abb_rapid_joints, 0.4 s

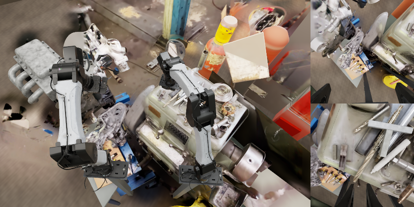R joints 25 122 111 -70 10 38, 421 -67 139, 22 -9 -97, -25 -97 3, 19. L joints 13 78 97 -84 7 12, 277 273 313, 44 -2 -90, -2 -100 1, 95. Camera -177 -7 952, 52 2 -85, 6 -100 1
T_ROB_R: MoveAbsJ [24.9,121.6,111.5,-70.3,10.2,38.3], vmax, fine, tool0;
T_ROB_R: g_MoveTo 19.4;
T_ROB_L: MoveAbsJ [12.7,77.6,97.2,-84.0,6.6,12.0], vmax, fine, tool0;
T_ROB_L: g_MoveTo 94.6;

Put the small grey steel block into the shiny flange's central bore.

T_ROB_R: MoveAbsJ [27.8,137.3,129.9,-77.7,10.7,45.2], vmax, fine, tool0;
T_ROB_R: g_MoveTo 18.5;
